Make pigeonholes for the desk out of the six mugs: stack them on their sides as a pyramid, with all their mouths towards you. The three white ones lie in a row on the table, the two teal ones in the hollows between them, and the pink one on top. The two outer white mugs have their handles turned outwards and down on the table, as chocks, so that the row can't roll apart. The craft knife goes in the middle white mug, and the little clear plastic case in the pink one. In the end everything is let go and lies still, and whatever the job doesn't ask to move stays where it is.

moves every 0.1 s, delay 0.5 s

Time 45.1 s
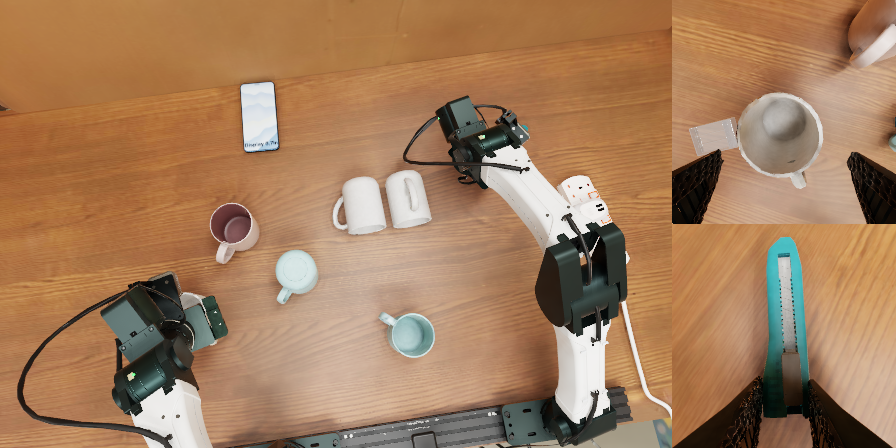C578 R577732336543585531568492427032 L434710258485596525595507531094

R524464484504483500490 L493491507484520500500
R524465483505483499490 L493490506484520500500
R523466482505484498490 L493488507484520500500
R522468482506484498490 L494487507484521499500
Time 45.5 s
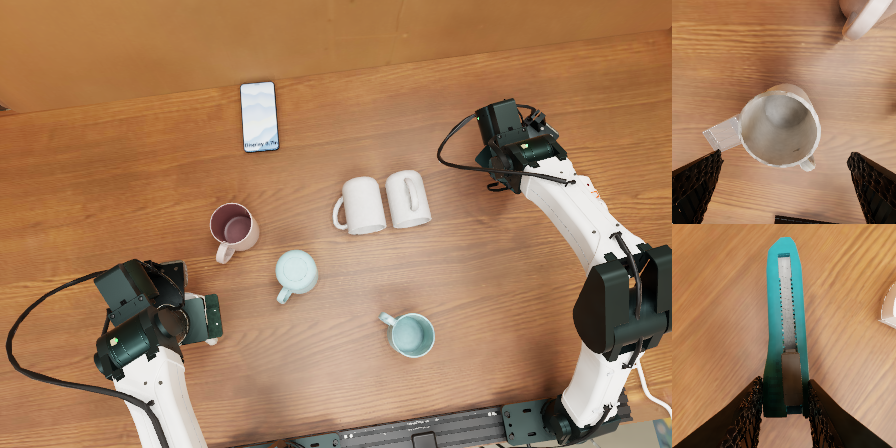C578 R585725332537586535576493435032 L434709258490599511599509513094

R521471483506485498490 L497483509485522500500
R519475483506486497490 L500479509486522500500
R517479484505488497490 L500491507489520501500
R514483484504489498490 L497503505492516502500
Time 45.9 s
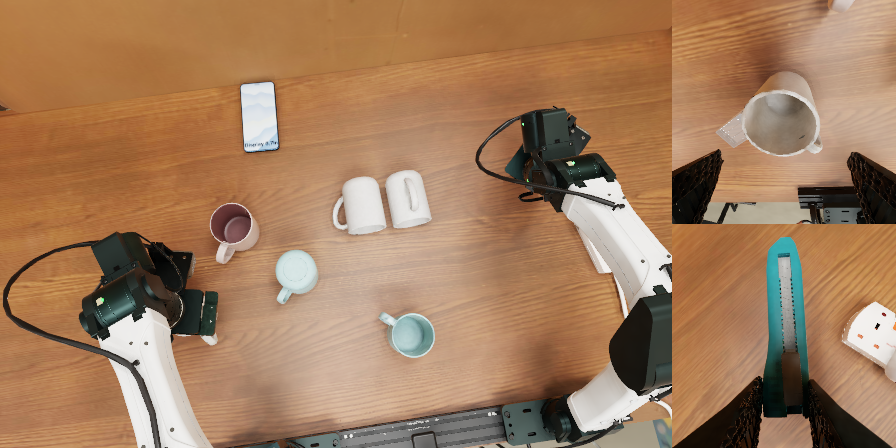C578 R595716326531585542585496447032 L434706258493599492599506489094

R509486488504491498490 L497509500493511502500
R505487491504493499490 L496511498494507501500
R501488493503494499490 L495512496495504501500
R502488493503495499490 L496515495494503500500
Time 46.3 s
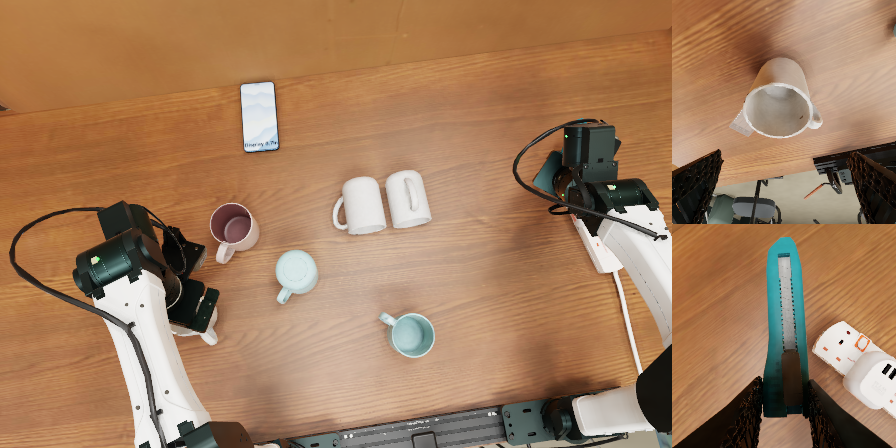C578 R602711322527582550590497456032 L435701259492597478595501468094

R502487494504496500490 L496515494494502499500
R502487494504497500490 L496515494494501499500
R502487494505497500490 L496515494494501499500
R501488494504497500490 L496515494494501500500
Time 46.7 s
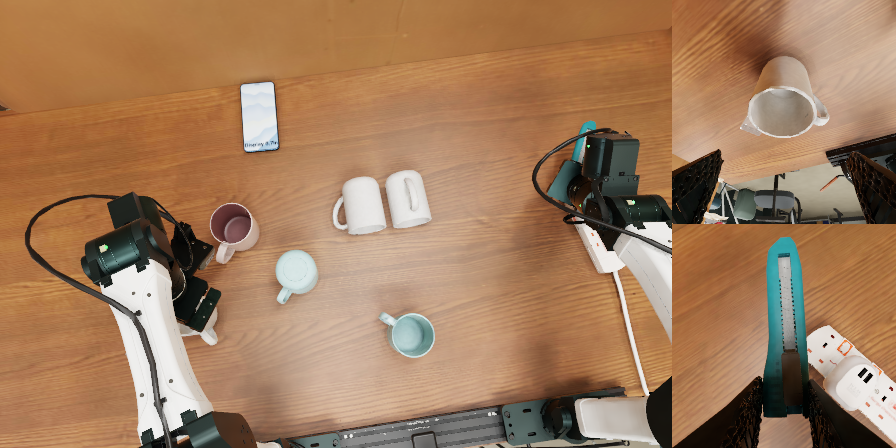C578 R606710319525582552592496461032 L434703260488596476592501460094

R501489494504497500490 L496512494495501500500
R500489496504497500490 L497509494496500499500
R499489496504498500490 L498507494496500499500
R498489497503498500490 L498507495496500499500
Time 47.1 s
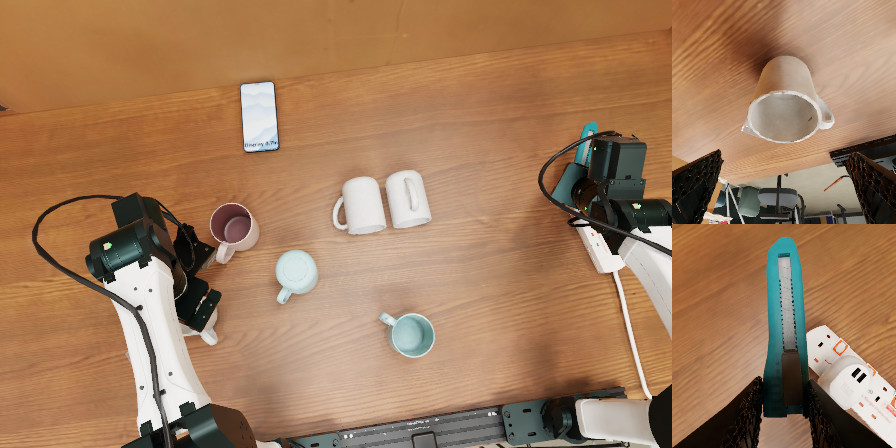C578 R607709319525581553593496463032 L434705259488596473591500458094

R498489497503498500490 L498507495497500499500
R498488497504498500490 L498507495497500499500
R498491497503499500490 L498505495497500499500
R499495498 L498503497
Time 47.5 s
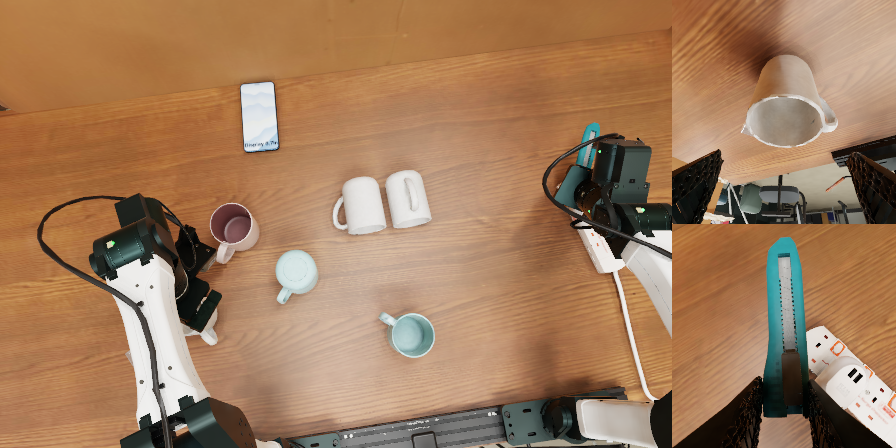C578 R608709318524581553593496464032 L433707259487595472591500458094

L499501498
hold
hold
hold
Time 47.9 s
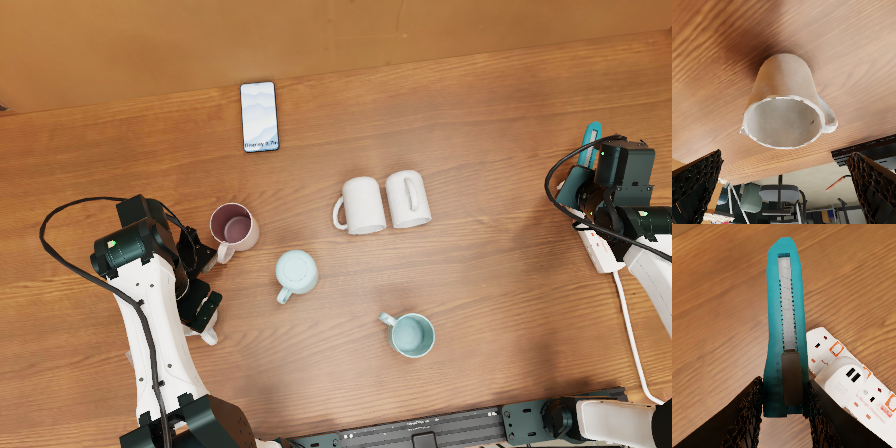C578 R607706318524580556593497465032 L433708258488595471590498457094

hold
L499510499500498501500
L499519498500497501500
L499518497500496501500
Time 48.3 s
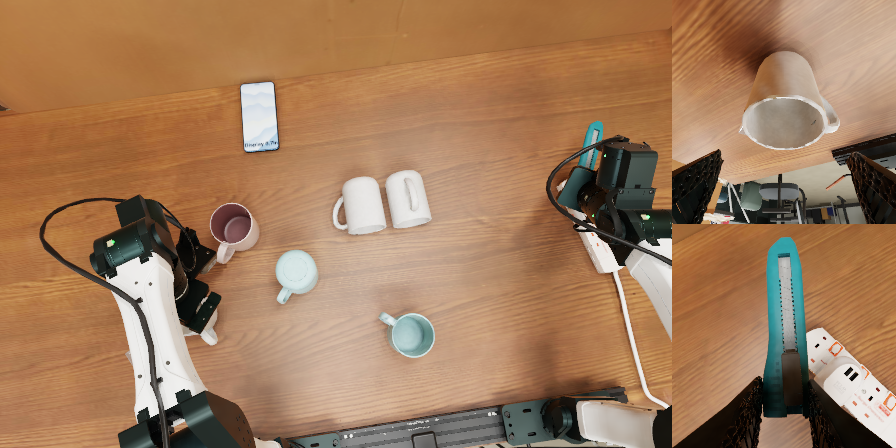C578 R607706317524580556594497465032 L433709258488595470590498457094

L500516497499496501500
L500514499500497501500
L500514500
L500512499
L500508499
L499507500
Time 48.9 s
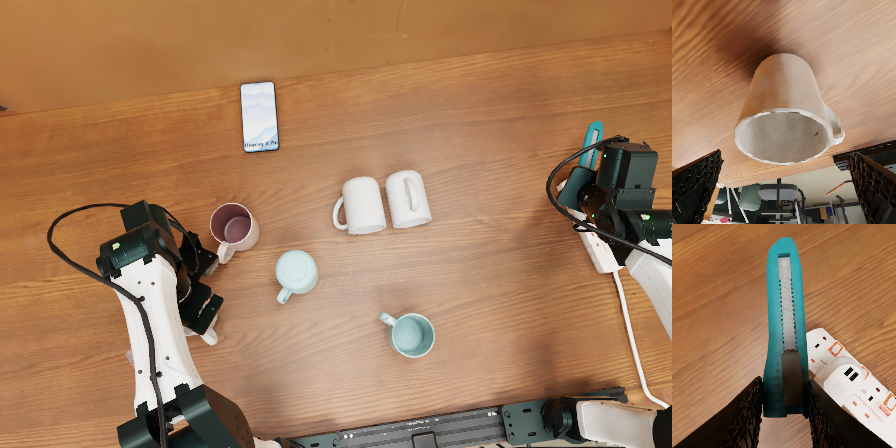C578 R607706317524579556594497465032 L433714257488594469591498458094

L499508500
L499509500
L500509499500499500500
L500506500
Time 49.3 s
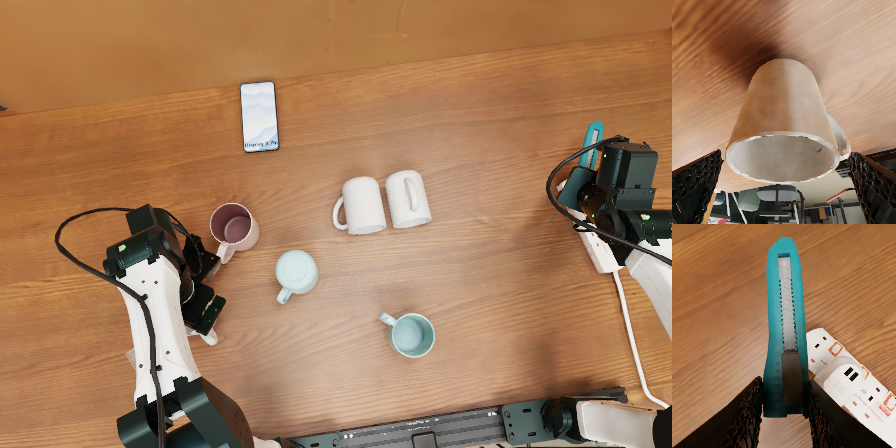C578 R607706317524579556594497465032 L433718256488594469591498459094

L500503500
hold
hold
hold
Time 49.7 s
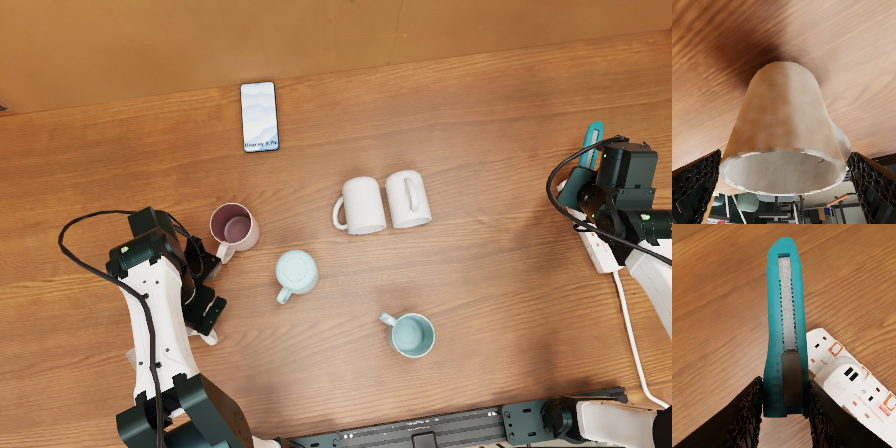C578 R607706317524579556594497465032 L432720256488594469591498459094

hold
hold
L500500501500499500460
L500500500500499500460
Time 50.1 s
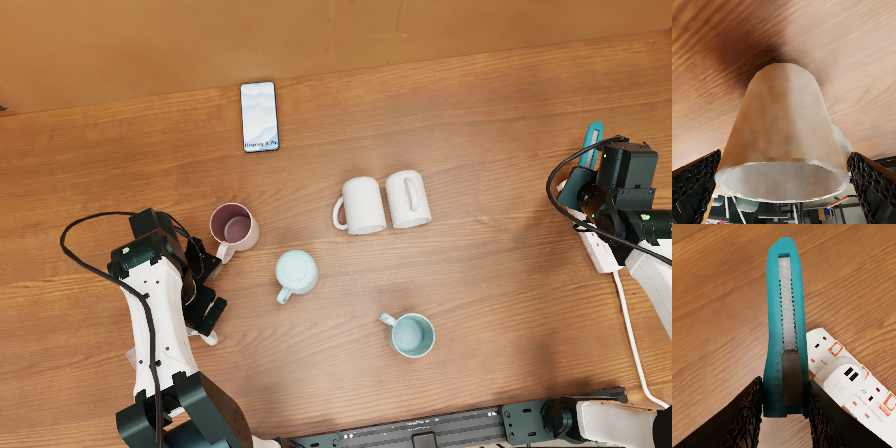C578 R607706317524579556594497465032 L432721256488594469591498459094

L500500501500499500460
L501500501500499500460
L500500501500499500460
L499493503502500501490
L498486505503500502490
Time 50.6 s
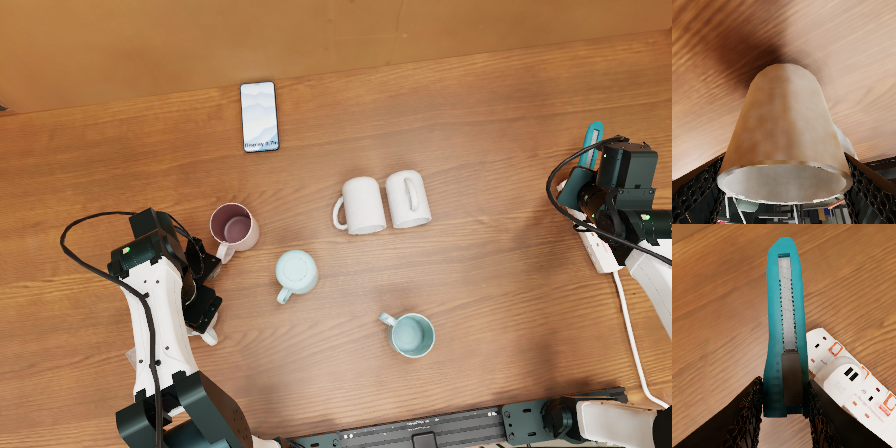C578 R607706317524579556594497465032 L432722256488594469591498459076

L498477505504500502490
L498468505504500502490
L504456508506502503490
L511448511509503505490
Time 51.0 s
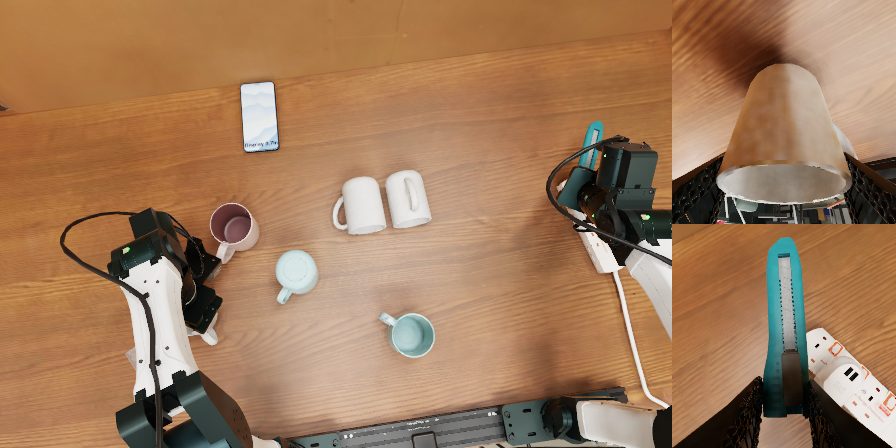C578 R607706317524579556594497465032 L432722256488594469591498460077

L524441516515506509490
L536435522522509512490
L542435527527510513490
L543439526527509512490
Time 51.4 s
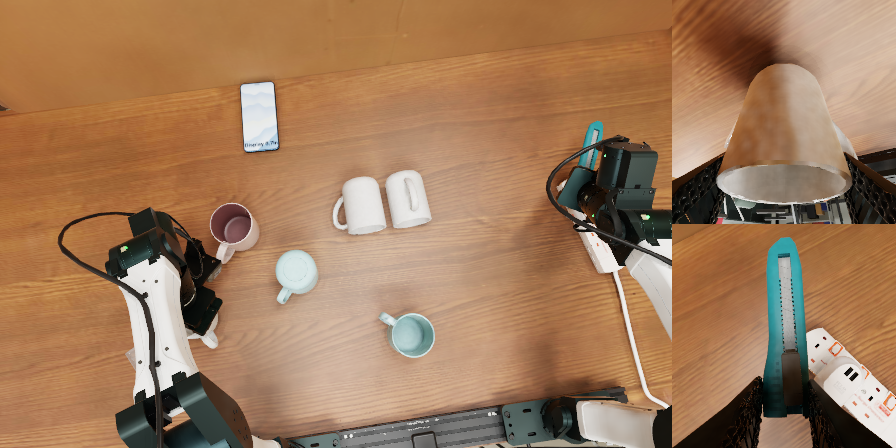C578 R607706317524579556594497465032 L433718255489593466592496460077

L541447527527507510490
L540451528527506509490
L536455530527505507490
L532456528526504506490
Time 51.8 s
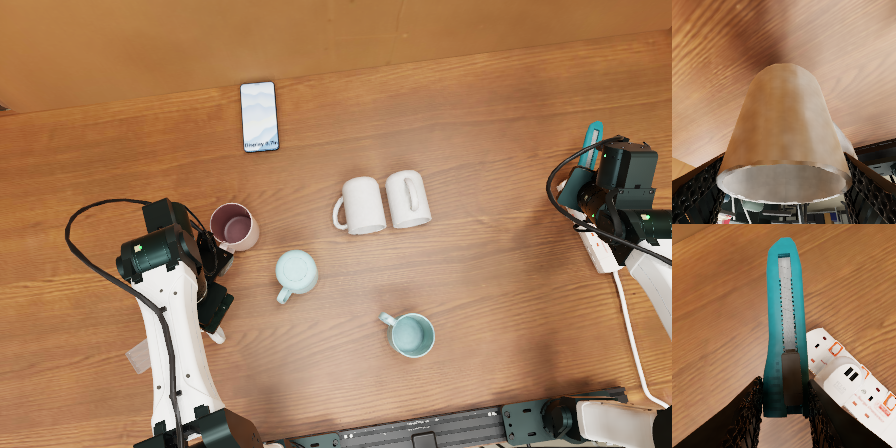C578 R607706317524579556594497465032 L441706259482596477589506455077

L528458527525503505490
L528459528524503504490
L530460530524503502490
L532460532525502502490
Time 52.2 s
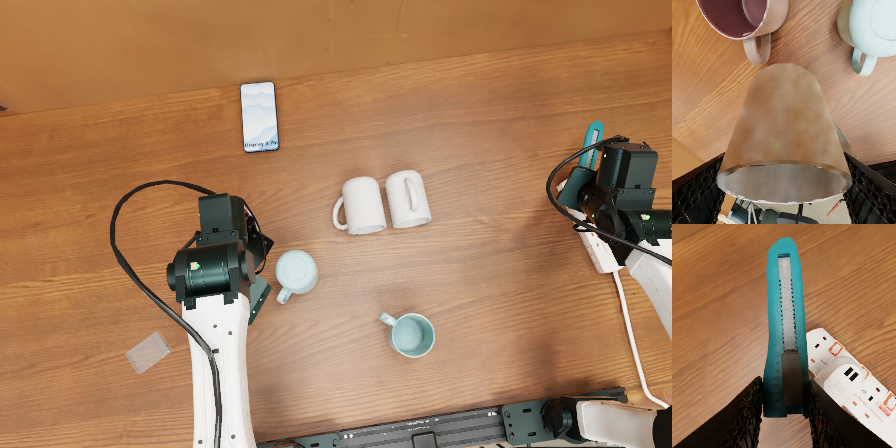C578 R607706317524579556594497465032 L457694269473596503583524449077

L522462524521501502490
L523463523520500501490
L525464526521500500490
L532463532523501499490
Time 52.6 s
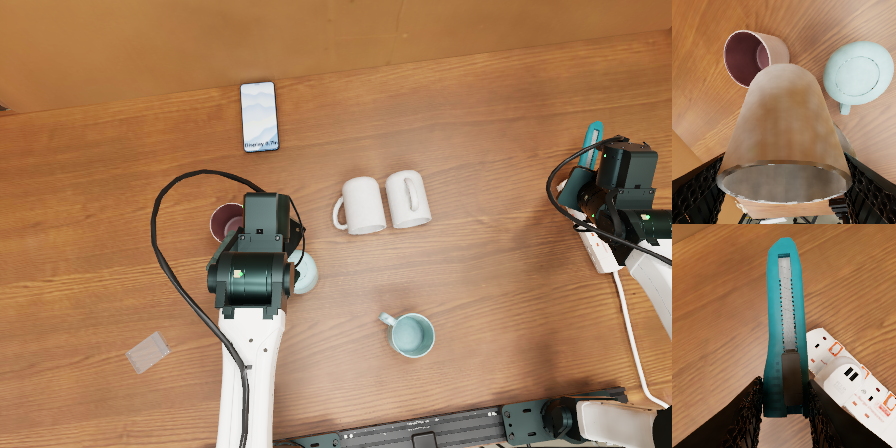C578 R607706317524579556594497465032 L467691277472594520580534450077

L525466524519501499490
L525470524518500499490
L528471527519499499490
L535471531520499498490
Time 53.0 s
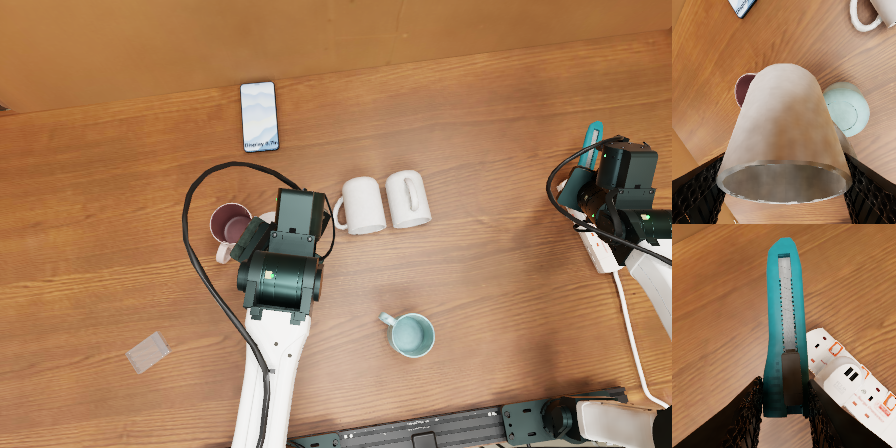C578 R607706317524579556594497465032 L476688285473591533579540454077

L526472523516499498490
L526471523517498497490
L529469525520498497490
L537468529522498496490
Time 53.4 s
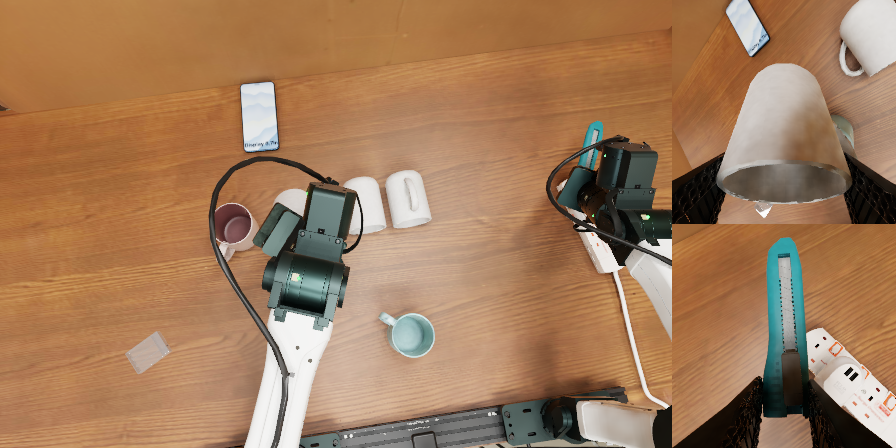C578 R607706317524579556594497465032 L485685292476586545579544458077

L529470521517498496490
L527473519516497496490
L531472523518496495490
L538471526521496493490
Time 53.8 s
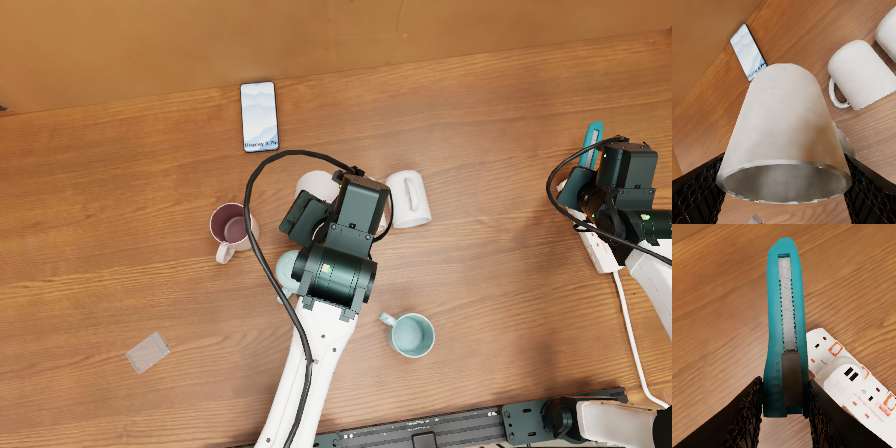C578 R607706317524579556594497465032 L493685298478582552581545462077

L530471519517497495490
L529474516516496494490
L531474518518495493490
L539476521520495492490
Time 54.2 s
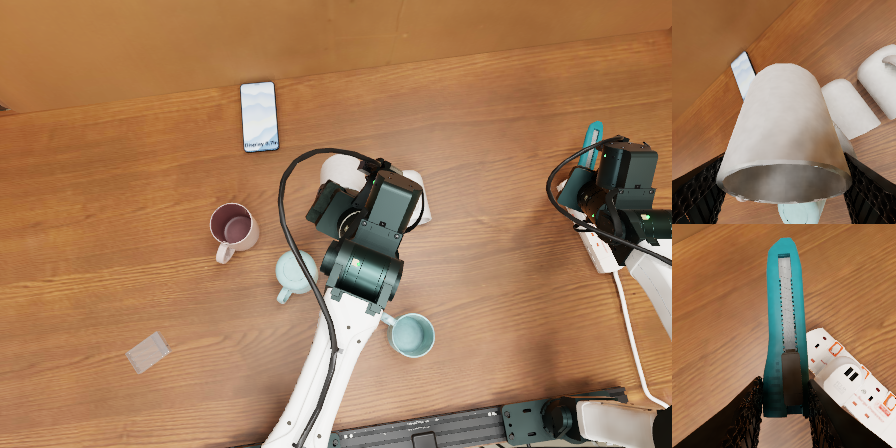C578 R607706317524579556594497465032 L504686306482576562583546468077

L530476513515496494490
L529482510514495494490
L531482512516494492490
L537484514518493490490
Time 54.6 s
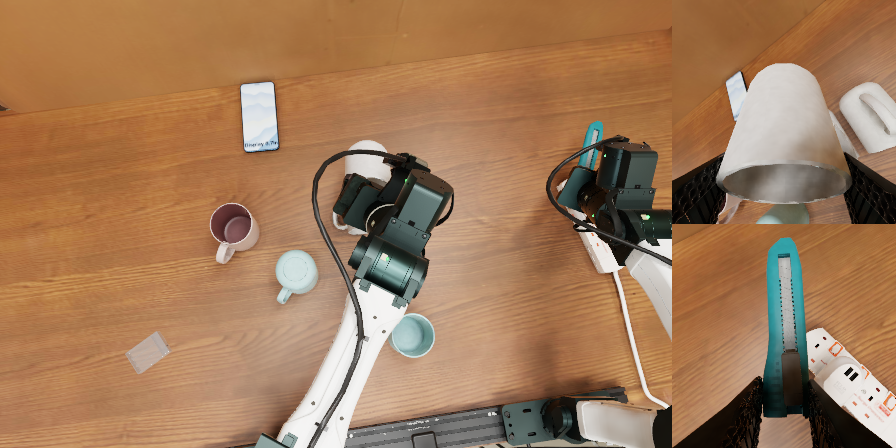C578 R607706317524579556594497465032 L515687311485571569586544474077

L528485508514494493490
L528489505513493493490
L529489506515492491490
L535491506517491489490
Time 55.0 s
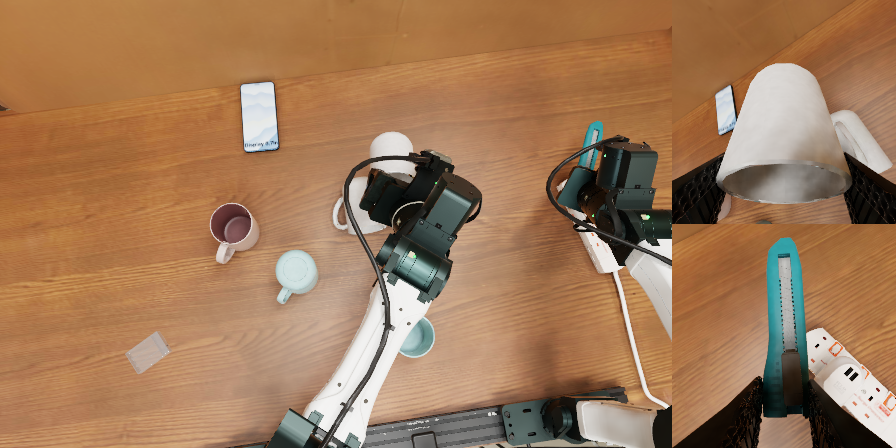C578 R607706317524579556594497465032 L526690315487565575589540480077

L527490502514493492490
L524495500513492492490
L524498500514491490490
L527504500515490488490
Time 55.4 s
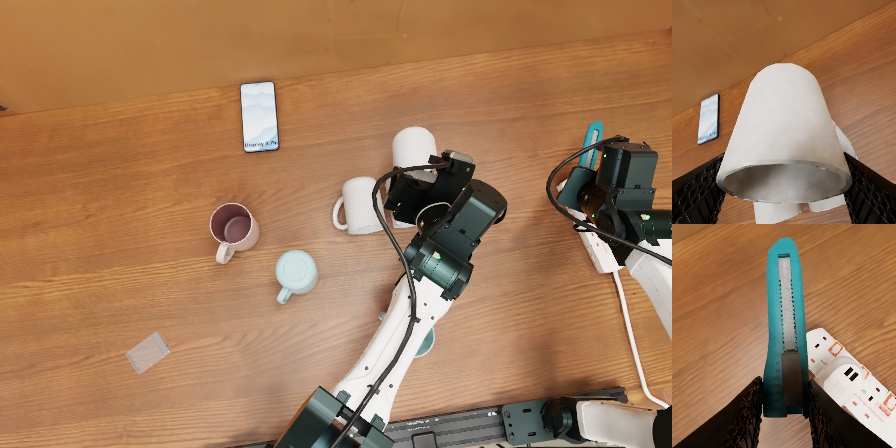C578 R607706317524579556594497465032 L536694318489559580593535487077

L519501497511492492490
L517506494510492492490
L516506495512490490490
L518510495514488488490
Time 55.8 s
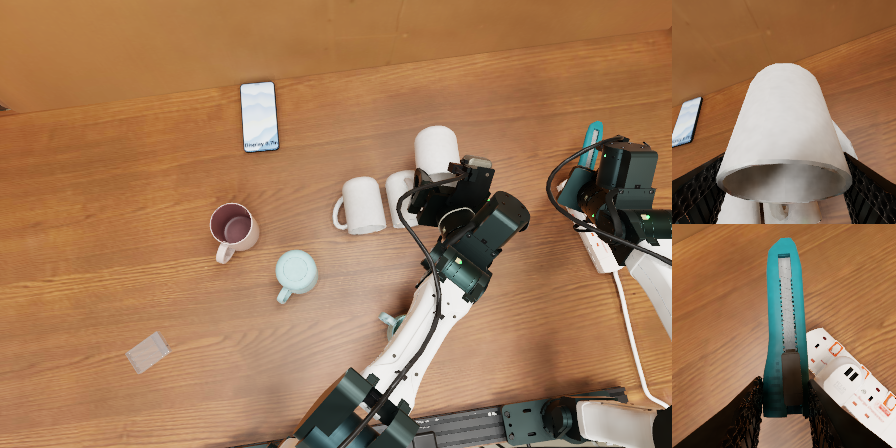C578 R607706317524579556594497465032 L546699320491551586596526495077

L516516491512490490490
L511515489510491492490
L506508491509492493490
L504499494509492494490
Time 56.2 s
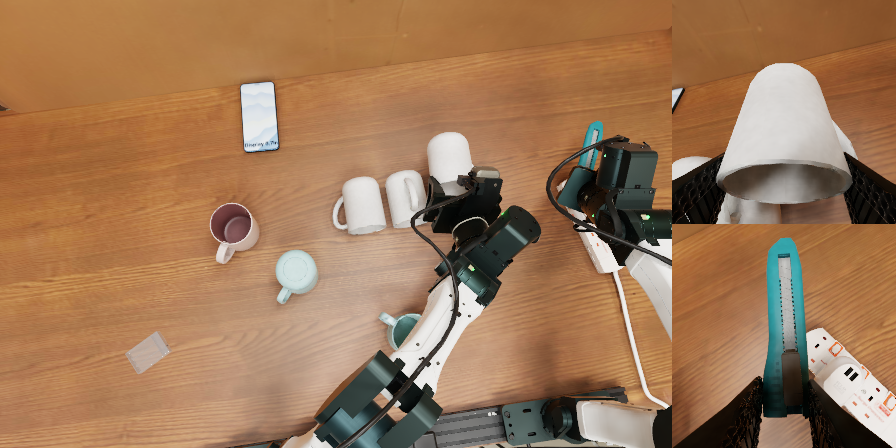C578 R607706317524579556594497465032 L552706319491547588598518501077

L503493494508493496490
L503491494507495498490
L503490494507496498490
L503490494506496499490
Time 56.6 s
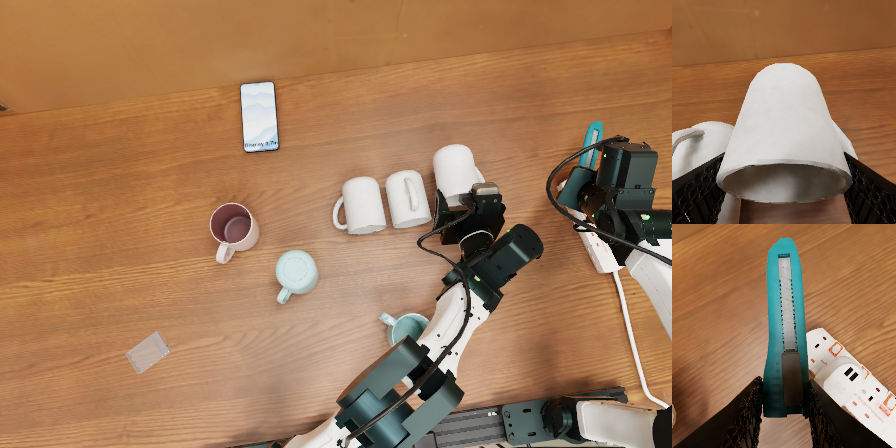C578 R607706317524579556594497465032 L557719317489541590599508509077

L503490494506496500490
L504489494506497500490
L504489494506497500490
L504487495505497500490
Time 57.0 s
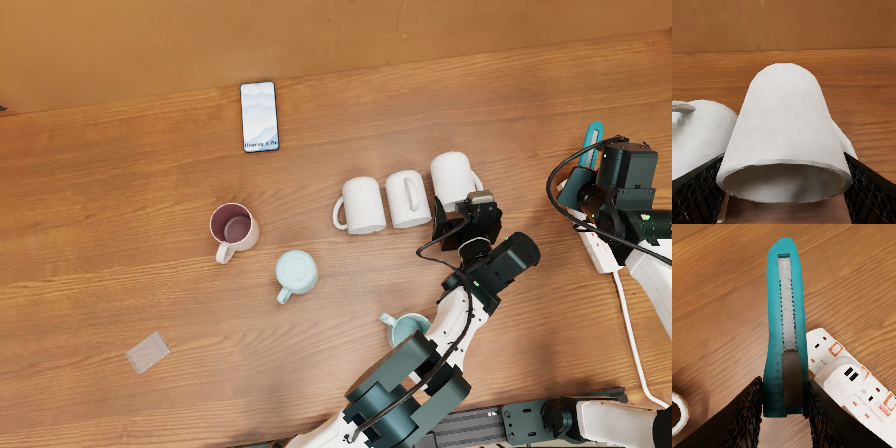C578 R607706317524579556594497465032 L557723316487539591599504512077

L503485496505497500490
L503483497506497499490
L503482497506497500490
L503482498505497500490
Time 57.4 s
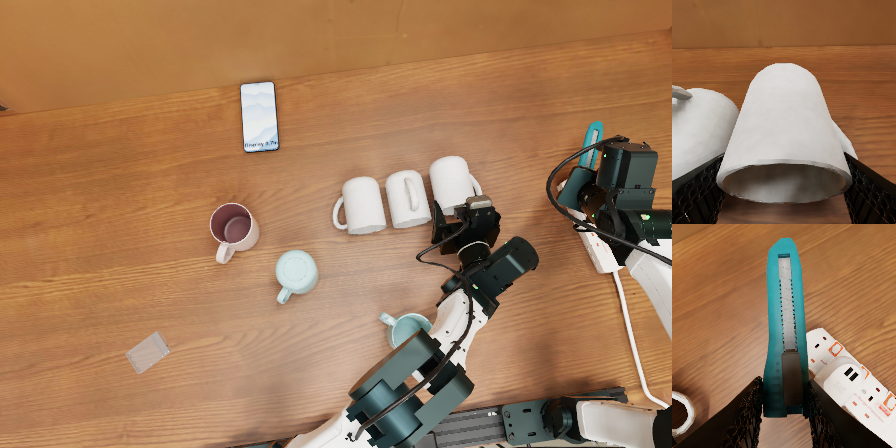C578 R607706317524579556594497465032 L557725314486539591599505513077

L503481498505497500490
L504481498505497499490
L504482499505498499490
L503483500504499499490
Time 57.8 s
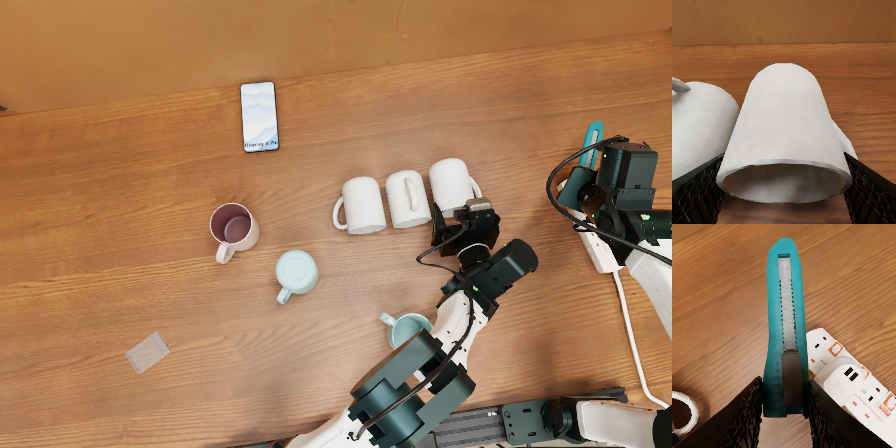C578 R607706317524579556594497465032 L557726314486539591599505513077

L501485502503499499490
L501486503503499499490
L502487503
L503488503
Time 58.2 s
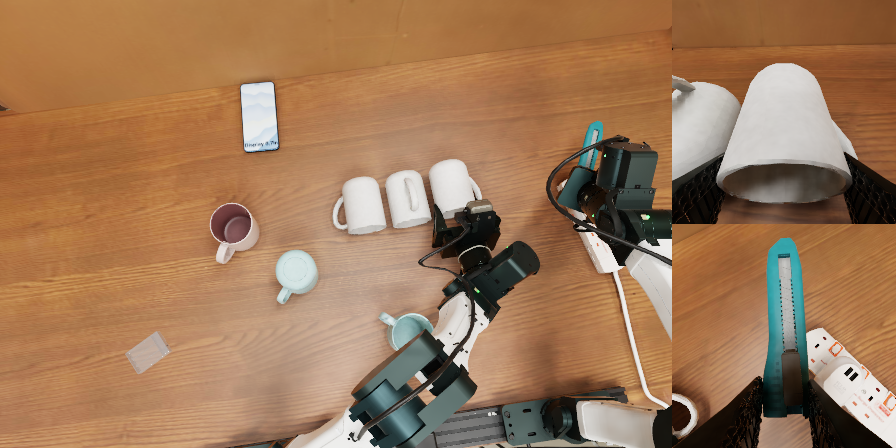C578 R607706317524579556594497465032 L558725313484537591599505515077

L503489502
L503489502
L503490502
L503491502
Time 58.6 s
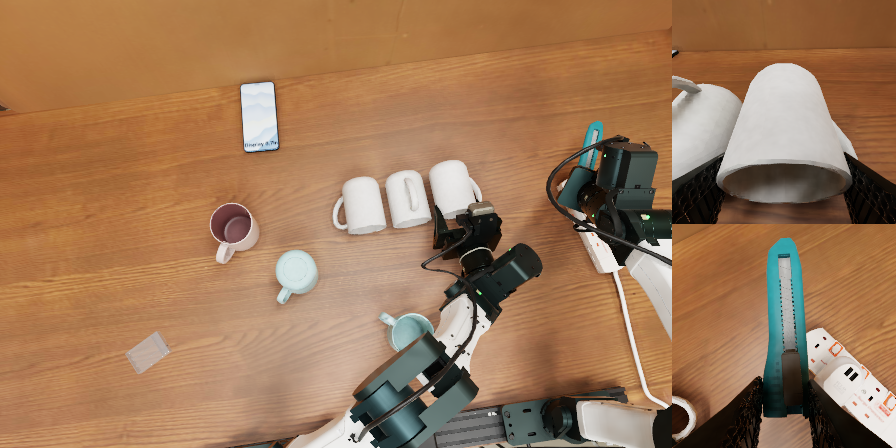C578 R607706317524579556594497465032 L557725313483536592598506516077

L503492502
L502495501
L501498501
hold
hold
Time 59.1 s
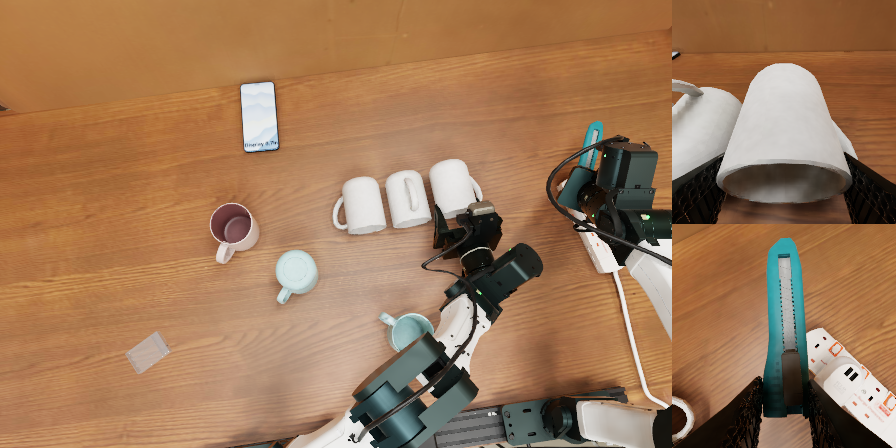C578 R607706317524579556594497465032 L557723313483535592599505516077

hold
L501508499500501501490
L501514499501502502490
L500517498500502503490
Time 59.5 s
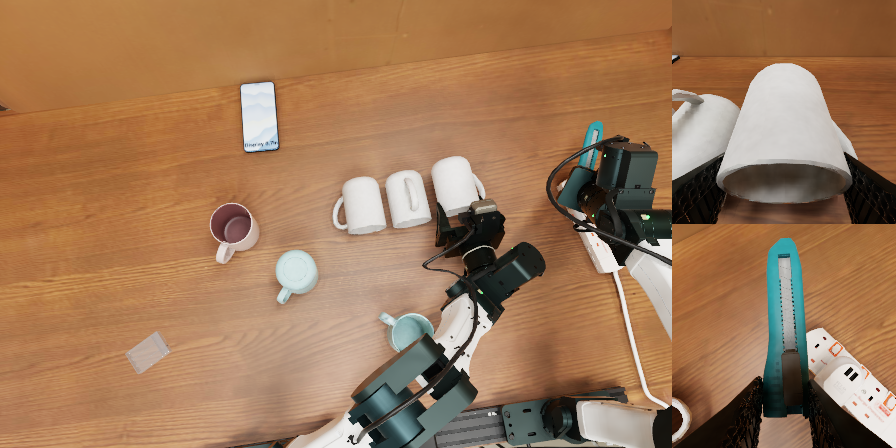C578 R607706317524579556594497465032 L558722313483534592599504516077

L497527495497501505490
L495534493496501506490
L495537493496501506490
L494542492495501507490
L493548491494500507490
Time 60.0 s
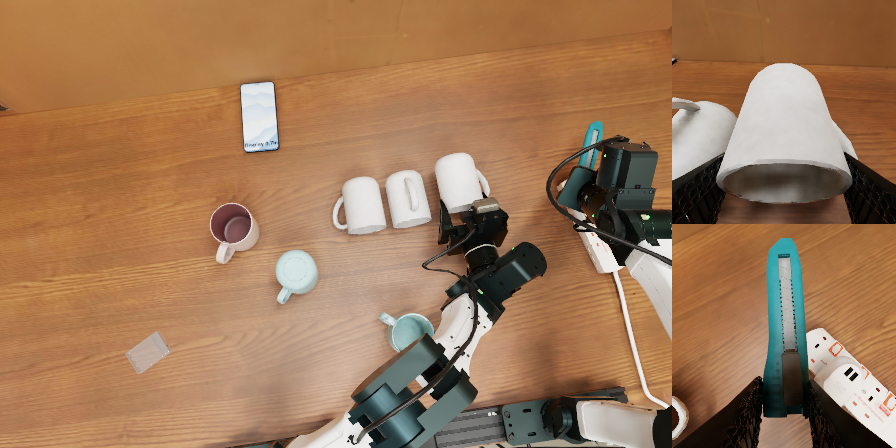C578 R607706317524579556594497465032 L559719314485531594599500516077

L492551491493500507490
L491550491493500507490
L492546491494500506490
L492542492494500506490
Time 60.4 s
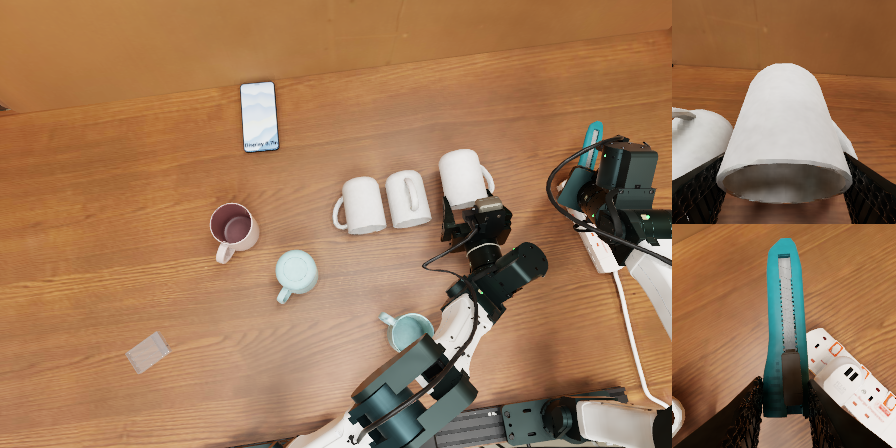C578 R607706317524579556594497465032 L560717315486528595599497515077

L491542491494500506490
L491542491493500507490
L491542491493500507490
L491542491493500507490
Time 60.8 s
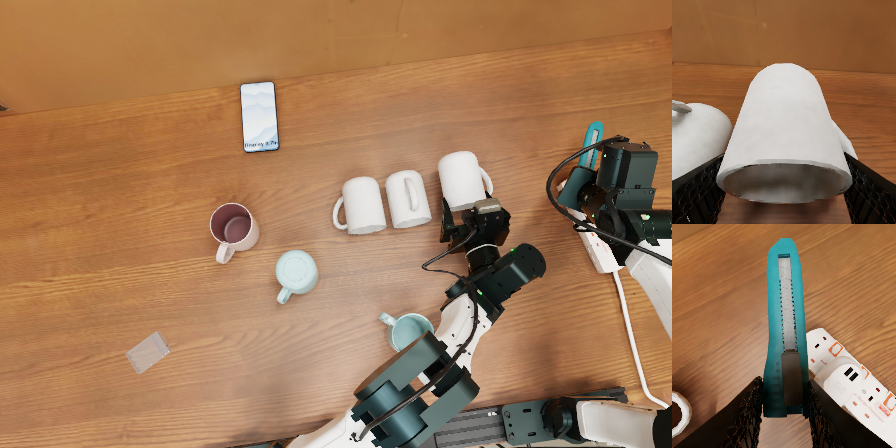C578 R607706317524579556594497465032 L560719315486528595599498515077

L492538491494500506490
L494527493496500504490
L497512497
hold
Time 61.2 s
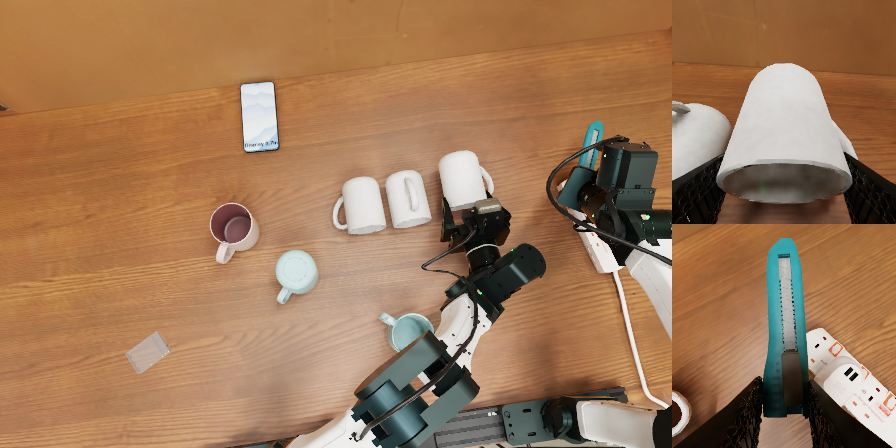C578 R607706317524579556594497465032 L560719315486528595599498515077

hold
hold
L500499500500500499514
L500499500500500499513
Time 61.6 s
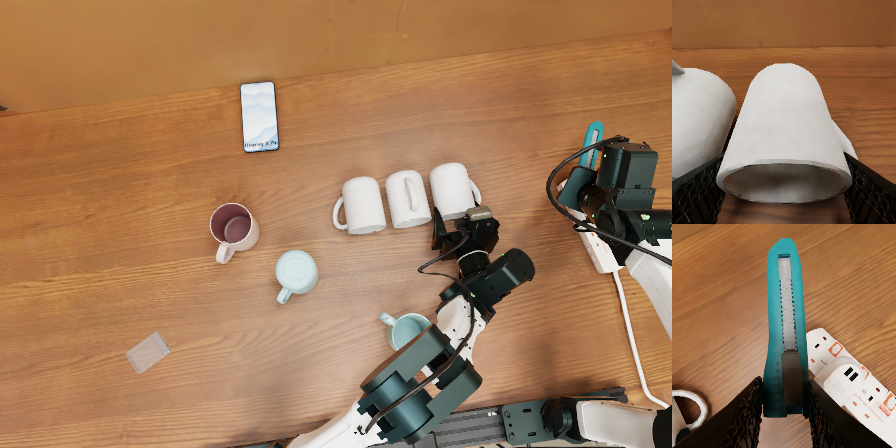C578 R607706317524579556594497465032 L558730313484532593599505515077

L500499500500500500511
hold
hold
hold
hold
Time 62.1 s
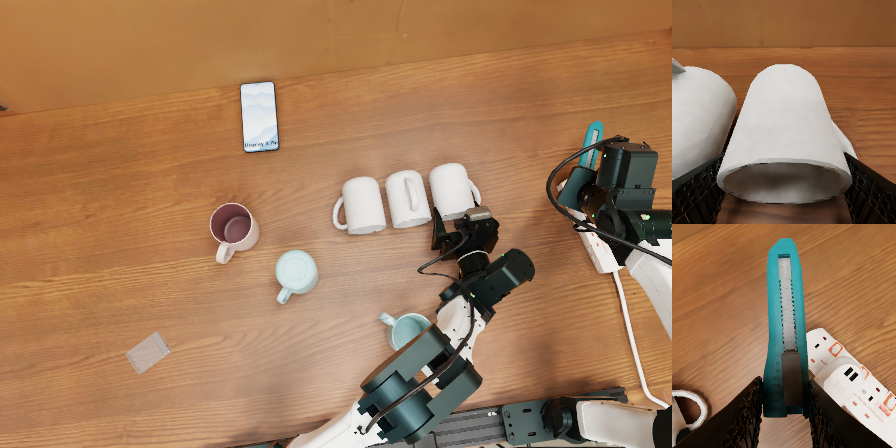C578 R607706317524579556594497465032 L558730313484532593599504516088

hold
L500501499498501500500
L499501498
L502498491
L506494485
L508487474499501499500
L509478467499500498500
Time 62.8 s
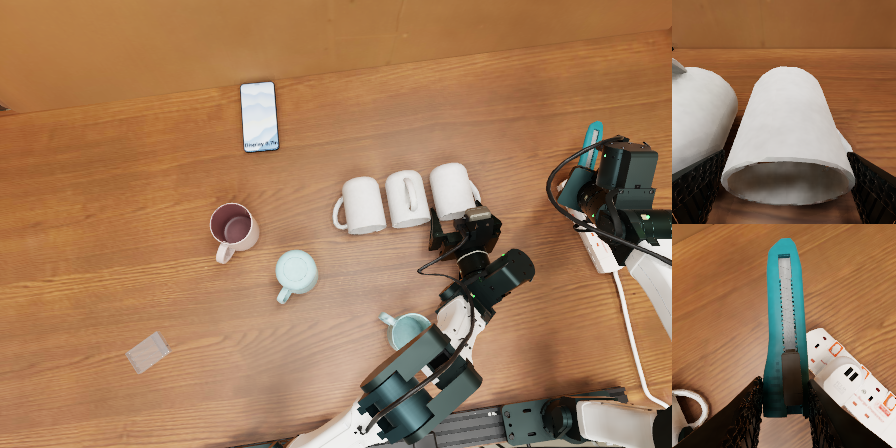C578 R607706317524579556594497465032 L558730313484532593599504516088

L502477477493500496500
L496480491487500495500
L492484497483501492500
L493486499481501489500
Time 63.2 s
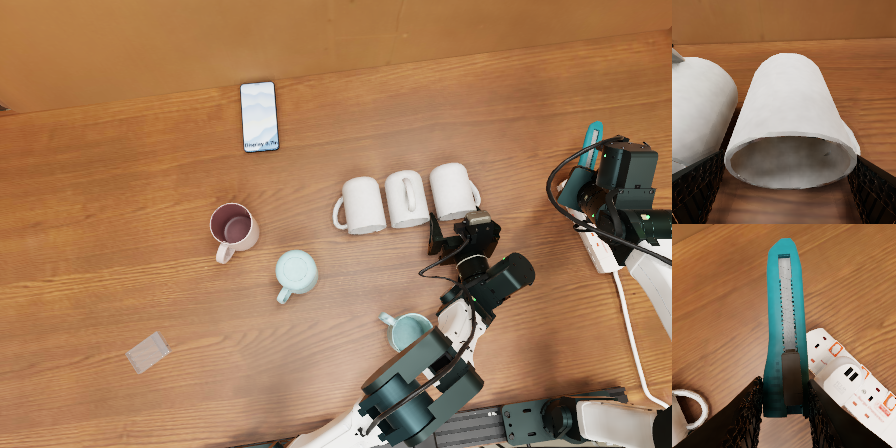C578 R607706317524579556594497465032 L559732308485535592599508514088

L496481498480499487500
L499475495480499485500
L501471491481497483509
L500469487481496482509
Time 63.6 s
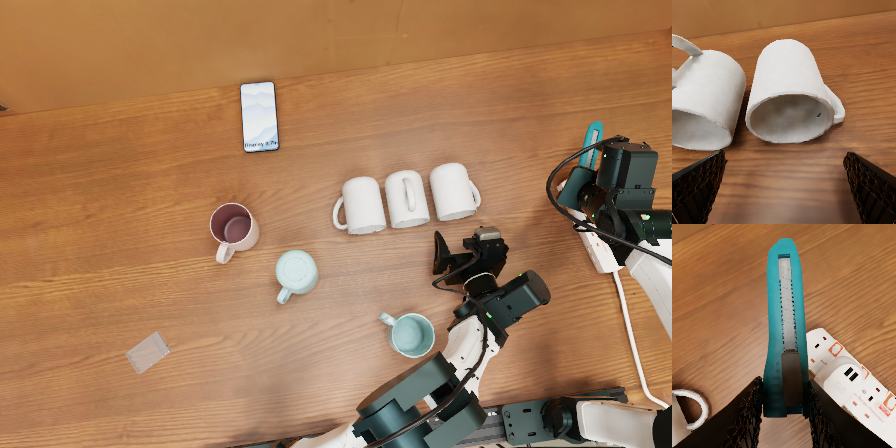C578 R607706317524579556594497465032 L558730299484548586598516510088

L499467483480494482505
L499467480480493482500
L499464478481492481500
L498464476481491481500
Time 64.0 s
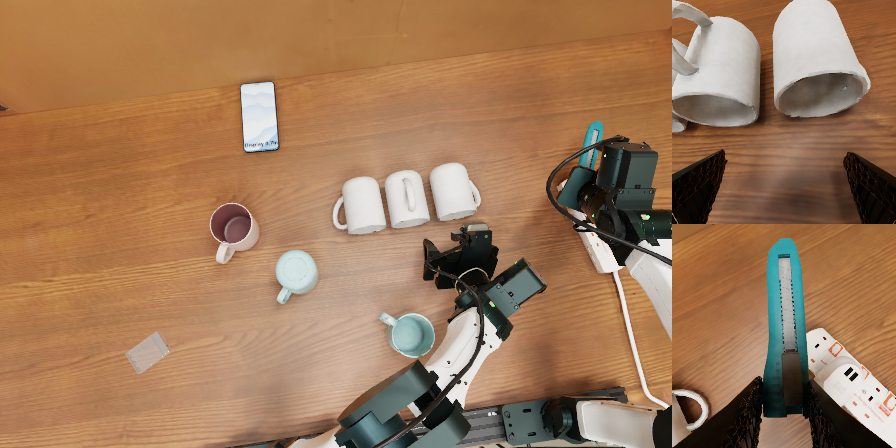C578 R607706317524579556594497465032 L553729295484567572598516507090

L496463473480490482500
L496463472480489483500
L495465471480488483500
L495466471481488483500
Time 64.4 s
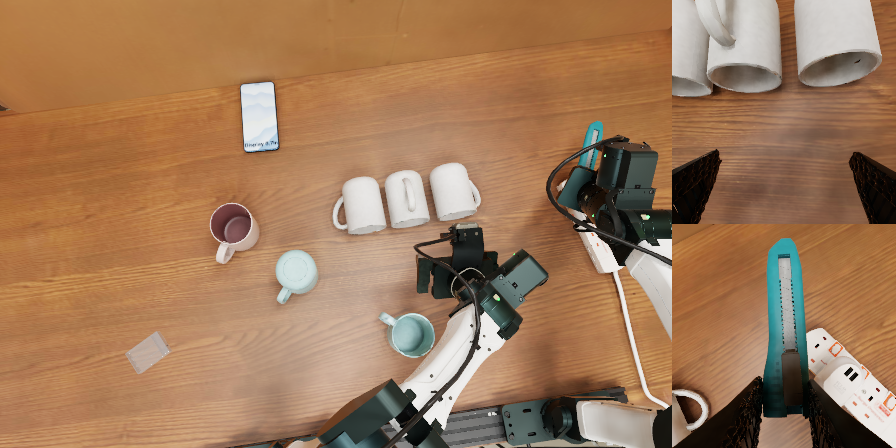C578 R607706317524579556594497465032 L548721284487586550599509510097

L494468471480487484500
L493469471480487485500
L492473472480487486500
L491477472479487487500
